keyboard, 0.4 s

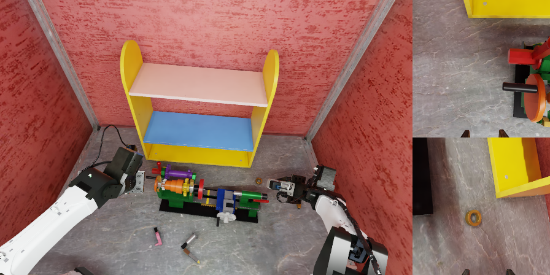R 309 750 424, -42 65 63, 20 -62 76, 28. L -227 660 382, -3 81 58, 100 4 -1, 22. Camera 882, 2 75 66, 100 -3 0

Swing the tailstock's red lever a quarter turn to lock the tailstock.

R> a1 r5 s44 k15 e1 j4 x1
